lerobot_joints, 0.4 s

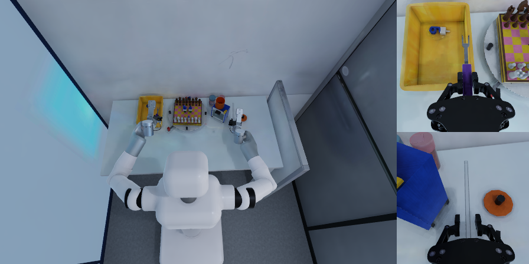R joints 29 38 -36 -82 62 28 -29, 617 -304 49, 82 -5 -58, -6 -100 0, 26. L joints -35 35 30 -100 -83 54 53, 580 237 150, 74 0 -68, -1 -100 0, 16. Camera -175 -29 1339, 47 -1 -88, 0 -100 1
{"right_j1.pos": 28.8, "right_j2.pos": 38.1, "right_j3.pos": -36.3, "right_j4.pos": -82.0, "right_j5.pos": 61.8, "right_j6.pos": 28.1, "right_j7.pos": -28.7, "right_grip.pos": 37, "left_j1.pos": -35.4, "left_j2.pos": 35.2, "left_j3.pos": 30.2, "left_j4.pos": -100.0, "left_j5.pos": -82.7, "left_j6.pos": 54.0, "left_j7.pos": 53.3, "left_grip.pos": 23}

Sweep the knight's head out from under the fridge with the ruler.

{"right_j1.pos": 28.8, "right_j2.pos": 38.1, "right_j3.pos": -36.3, "right_j4.pos": -82.0, "right_j5.pos": 61.8, "right_j6.pos": 28.1, "right_j7.pos": -28.7, "right_grip.pos": 37, "left_j1.pos": -40.2, "left_j2.pos": 36.8, "left_j3.pos": 32.8, "left_j4.pos": -89.9, "left_j5.pos": -78.3, "left_j6.pos": 52.8, "left_j7.pos": 43.3, "left_grip.pos": 1}
